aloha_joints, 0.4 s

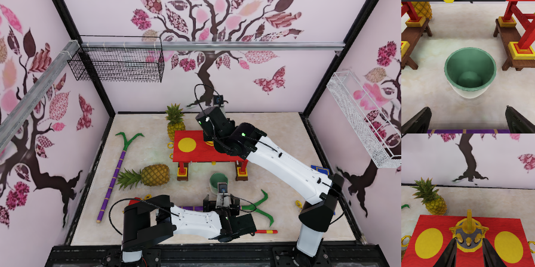R joints 52 106 116 -52 41 30, 375 2 335, 86 4 -51, 5 -100 2, 32. L joints -79 107 62 -28 -59 -71, 205 -19 76, 86 1 -50, 1 -100 0, 91. Camera -118 65 880, 63 -1 -77, -1 -100 0
[-1.376, 1.869, 1.075, -0.489, -1.022, -1.235, 0.99, 0.903, 1.852, 2.020, -0.916, 0.713, 0.532, 0.35]

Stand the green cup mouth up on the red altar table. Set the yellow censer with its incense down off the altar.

[-1.378, 1.858, 1.075, -0.488, -1.024, -1.230, 1.00, 0.903, 1.838, 2.029, -0.891, 0.710, 0.537, 0.35]
